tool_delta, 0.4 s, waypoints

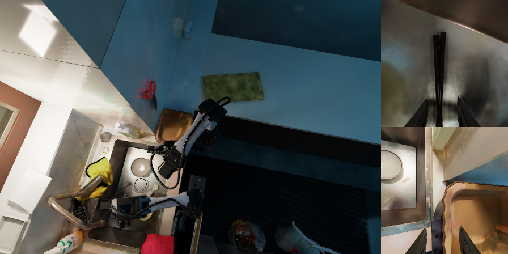R -128 943 157, -43 78 46, 19 -41 89, 38. L -415 1281 -218, -4 91 -42, -99 -10 -13, 34. Camera 1088, 0 96 27, 100 0 0

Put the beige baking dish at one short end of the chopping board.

R473506539496497497499 L499502500500499500500
